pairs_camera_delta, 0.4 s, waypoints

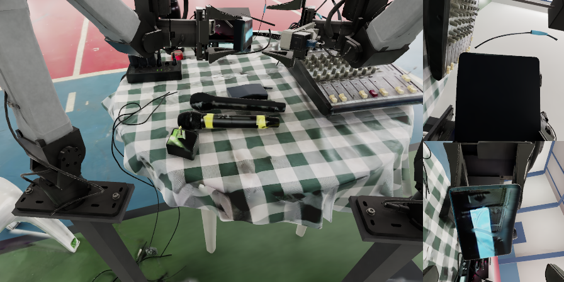R 132 -251 575, -94 -20 29, 1 -84 -55, 92. L 54 -237 563, 100 -2 8, 3 -85 -53, 65. Camera 412, -5 -73 -68

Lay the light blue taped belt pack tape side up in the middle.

R: position x=-1 y=+2 z=+3 rotation rx=-0.6 ry=-0.1 rz=-0.2 grip=-1 | L: position x=+0 y=+0 z=+0 rotation rx=+0.0 ry=-0.1 rz=+0.0 grip=-28
